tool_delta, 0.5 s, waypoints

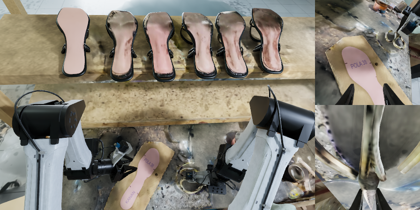R 280 776 153, 12 99 2, 12 -3 99, 21. L -56 719 207, 83 51 23, 42 -30 -85, 46. Camera 815, 5 82 57, 100 -7 0

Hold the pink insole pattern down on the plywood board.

R492492509505495502479 L499500501500500500502
